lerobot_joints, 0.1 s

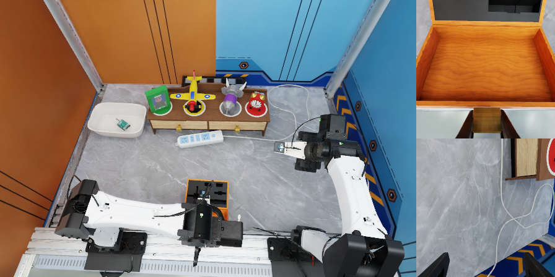R joints -7 66 58 -53 -11 -90, 283 -302 181, 49 14 -86, 87 -10 48, 79. L joints -93 95 80 -74 -9 -91, 14 8 138, 16 0 -99, -3 -100 -1, 27. Camera -134 -26 905, 54 4 -84, 4 -100 -2
{"right_j1.pos": -6.9, "right_j2.pos": 66.5, "right_j3.pos": 58.1, "right_j4.pos": -52.6, "right_j5.pos": -11.1, "right_j6.pos": -89.7, "right_grip.pos": 84, "left_j1.pos": -92.8, "left_j2.pos": 94.9, "left_j3.pos": 79.6, "left_j4.pos": -74.4, "left_j5.pos": -9.0, "left_j6.pos": -90.7, "left_grip.pos": 29}

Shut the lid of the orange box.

{"right_j1.pos": -6.9, "right_j2.pos": 66.5, "right_j3.pos": 58.1, "right_j4.pos": -52.6, "right_j5.pos": -11.1, "right_j6.pos": -89.7, "right_grip.pos": 85, "left_j1.pos": -87.3, "left_j2.pos": 95.4, "left_j3.pos": 86.3, "left_j4.pos": -80.3, "left_j5.pos": -7.5, "left_j6.pos": -84.9, "left_grip.pos": 26}
